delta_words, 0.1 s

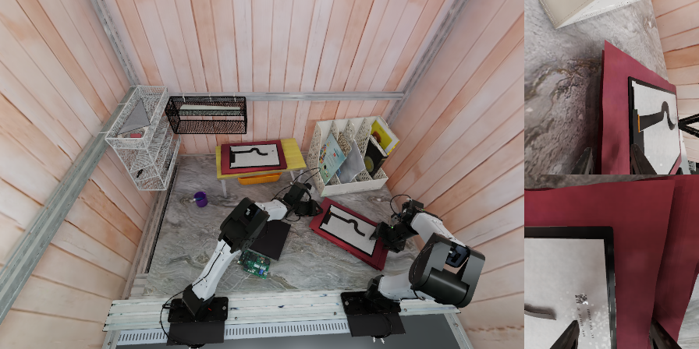R 487 842 328, -15 98 10, 81 18 -56, 55. L 270 853 473, 85 51 11, 52 -79 -33, 30. Camera 896, 1 78 63, 100 -2 0

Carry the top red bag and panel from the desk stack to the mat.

R right 4 up 4 tipaway 1 ccw 1 open 1 L right 0 tipaway 0 close 5
